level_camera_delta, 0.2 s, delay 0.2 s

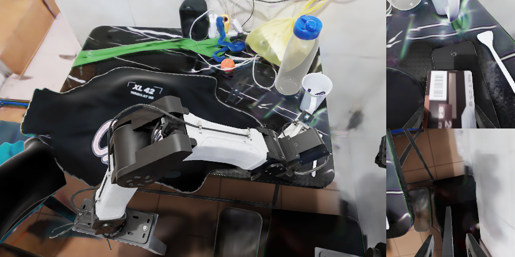R 405 629 251, 7 97 23, 95 0 -31, 39. L 184 681 321, 31 78 54, 77 13 -62, 54. Camera 727, -8 86 50, 100 9 0

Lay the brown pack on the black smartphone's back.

R499501498499500501501 L523478501506491489489
